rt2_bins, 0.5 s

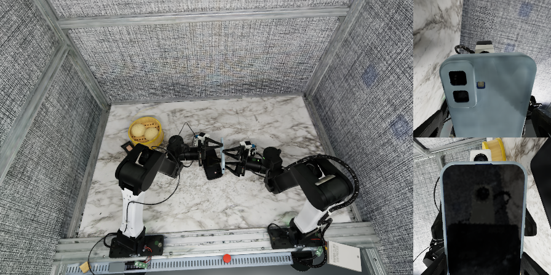R 291 -54 141, 34 93 -9, -25 0 -97, 74. L 321 -34 134, -3 -100 0, 20 -1 98, 94. Camera -117 21 921, 55 -1 -83, -5 -100 -3

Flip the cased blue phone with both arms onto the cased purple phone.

0 128 129 129 128 127 129 94 128 128 128 129 128 128 9
